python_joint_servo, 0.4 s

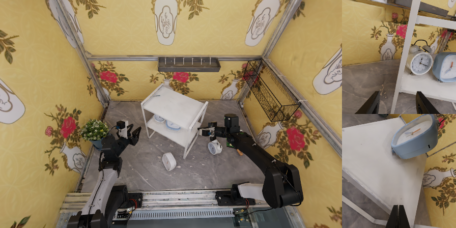R joints 9 76 48 -10 -46 -76, 328 -129 195, 43 80 -42, 74 -4 67, 0. L joints 3 49 23 21 30 -5, 315 240 242, 89 -45 -7, -44 -89 14, 50. Camera -130 61 894, 64 -2 -77, -2 -100 1
right.servo_j([0.158, 1.320, 0.837, -0.168, -0.808, -1.329])
right.gripper.move(0.000)
left.servo_j([0.046, 0.854, 0.395, 0.369, 0.524, -0.090])
left.gripper.move(0.050)

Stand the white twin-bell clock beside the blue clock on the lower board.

right.servo_j([0.017, 1.170, 0.751, -0.327, -0.829, -1.228])
right.gripper.move(0.041)
